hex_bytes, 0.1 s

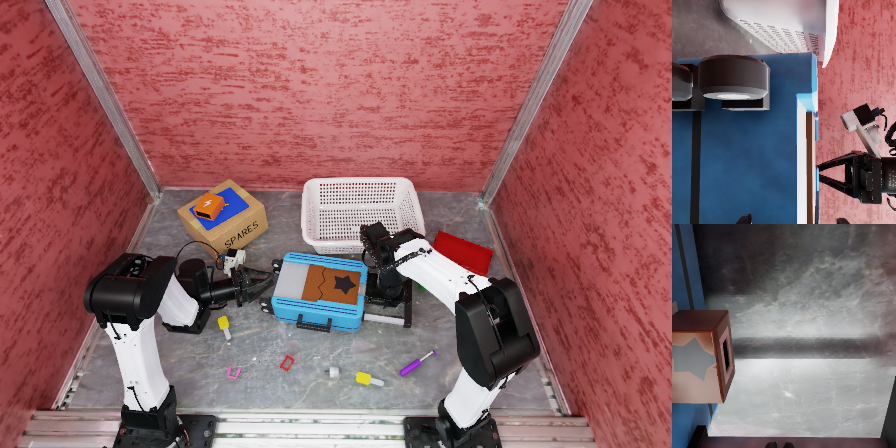R 129 791 405, -1 100 1, 99 1 -15, 0. L -166 800 477, 93 12 36, 14 -99 -2, 33. Camera 882, 1 77 64, 100 -1 0

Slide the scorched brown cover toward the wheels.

84B78C7B280880C803FFF800800800800800800A6A
